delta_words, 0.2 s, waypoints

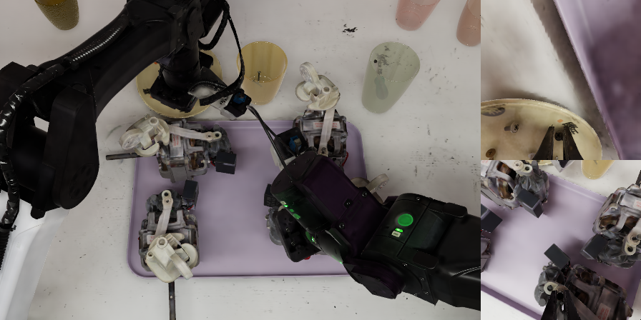R 77 618 231, -25 82 51, 90 0 44, 5. L -93 711 465, -3 99 11, -43 8 -90, 7. Camera 728, 0 90 44, 100 0 0

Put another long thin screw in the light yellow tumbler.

R right 0 tipaway 0 close 5 L up 2 away 2 tipaway 1 close 4
